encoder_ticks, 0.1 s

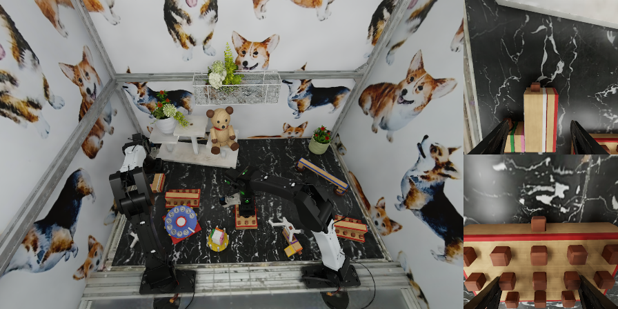R joints 48 123 97 -65 1 -41, 272 -2 47, 0 -2 -100, 100 0 0, 77. L joints 18 127 107 -57 5 17, 468 437 78, 25 -1 -97, 0 -100 1, 64. Camera -130 71 884, 65 -2 -76, -3 -100 0
2591,3448,3151,1313,2057,1577,77,2249,3493,3270,1399,2109,2242,64

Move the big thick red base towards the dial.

2592,3441,3162,1301,2053,1578,36,2249,3493,3270,1399,2109,2242,64
